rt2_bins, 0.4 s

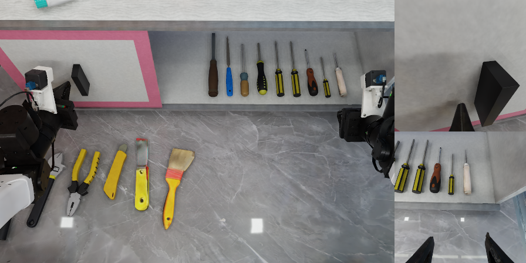R 385 -365 131, 70 -1 -71, 1 -100 2, 63. L 426 288 185, 96 -19 -21, -19 -98 2, 0. Camera -1 -9 879, 42 1 -91, 0 -100 -1

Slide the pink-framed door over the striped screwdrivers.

0 89 135 127 129 139 128 33 129 128 128 128 128 128 255
